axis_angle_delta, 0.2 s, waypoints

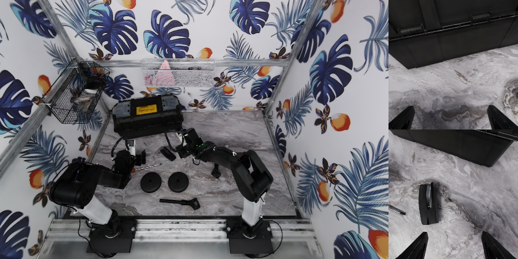R 381 3 108, 53 44 -72, 61 -79 -3, 68. L 378 272 69, 91 2 -42, -2 -100 -8, 92. Camera -125 -60 894, 63 0 -78, 0 -100 0

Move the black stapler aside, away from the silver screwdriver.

right position: -0.6 6.5 0.0; rotation: -0.17 -0.16 0.97 7.2; gripper: 6.8
